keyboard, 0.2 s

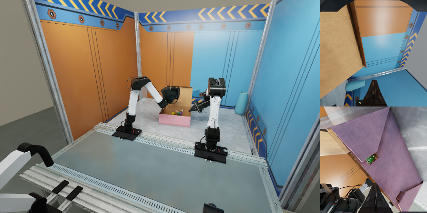R 255 527 1133, -79 56 25, 30 71 -63, 0. L 159 356 1218, 48 -26 84, -6 -96 -27, 0. Camera 634, 0 39 92, 100 0 0

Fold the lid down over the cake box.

L> a4 f5 s4 e3 j4
